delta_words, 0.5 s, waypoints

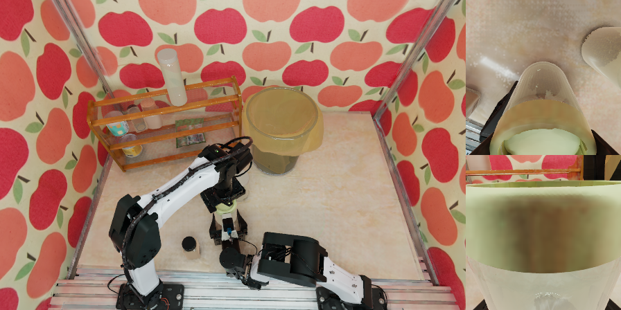R -42 863 344, -17 3 99, 99 0 17, 77. L -44 781 355, 0 100 0, 86 0 51, 78. Camera 919, -2 82 57, 100 2 0

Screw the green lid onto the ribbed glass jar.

R right 0 close 17 L left 1 down 5 cw 55 close 17
